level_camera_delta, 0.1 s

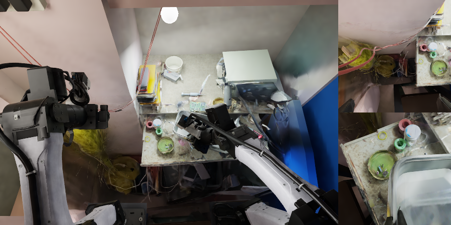R 65 697 265, -57 78 26, 42 0 91, 4. L -240 511 265, 3 88 47, 100 -2 -2, 92. Camera 784, -1 88 48, 100 2 0

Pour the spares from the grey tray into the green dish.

R528538495522471501496 L500500500500500500500
